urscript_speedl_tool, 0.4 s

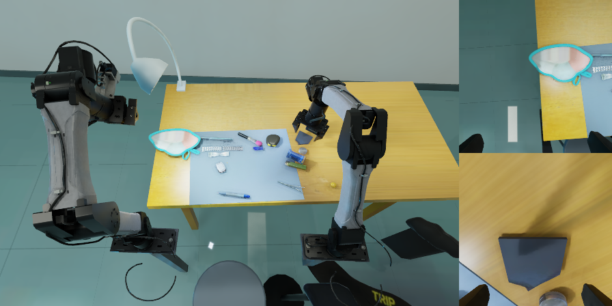R 314 831 576, 0 100 -1, 84 0 -55, 78. L -305 553 444, 1 88 47, 100 1 -4, 92. Camera 873, 1 86 50, 100 -1 0

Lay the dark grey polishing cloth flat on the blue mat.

speedl(in_tool([0.001, -0.001, 0.002, 0.00, 0.00, 0.00]), a=5) # right
rq_move(40) # right
speedl(in_tool([0.000, 0.000, 0.000, 0.00, 0.00, 0.00]), a=5) # left
rq_move(0) # left
